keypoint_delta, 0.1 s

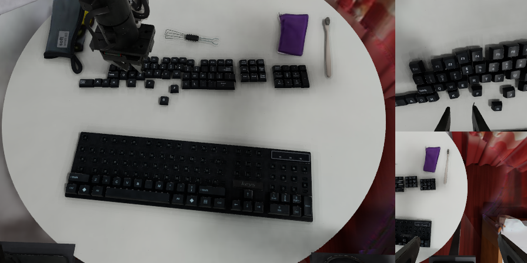R 349 240 243, -1 89 46, 100 3 -4, 92. L -135 479 364, 2 100 5, 98 -1 -19, 24. Camera 535, -2 91 42, 100 2 0

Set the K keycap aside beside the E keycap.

R500500500500499500500499500 L490484498498500511505501499
